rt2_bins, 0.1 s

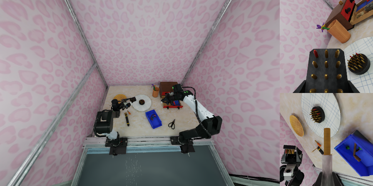R 310 -143 226, 25 62 -74, -50 -57 -65, 12. L 361 175 173, 59 -80 -11, -60 -34 -73, 48. Camera -134 87 887, 64 -1 -77, -2 -100 -1

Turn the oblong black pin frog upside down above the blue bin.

0 130 115 129 121 124 131 255 128 128 128 128 128 128 157
